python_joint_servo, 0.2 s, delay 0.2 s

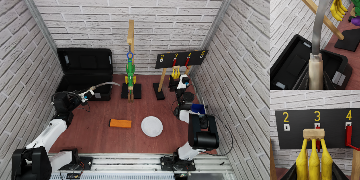R joints -5 91 38 71 -14 6, 449 -305 301, 94 15 29, 17 -99 -2, 57. L joints 4 64 33 22 34 54, 366 236 255, 86 -50 -13, -42 -53 -74, 22. Camera -140 -39 904, 62 -1 -79, 0 -100 1
right.servo_j([-0.081, 1.581, 0.655, 1.242, -0.240, 0.104])
right.gripper.move(0.057)
left.servo_j([0.069, 1.118, 0.583, 0.386, 0.588, 0.935])
left.gripper.move(0.022)

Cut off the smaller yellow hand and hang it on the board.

right.servo_j([-0.067, 1.679, 0.724, 1.271, -0.219, 0.094])
right.gripper.move(0.047)
left.gripper.move(0.000)
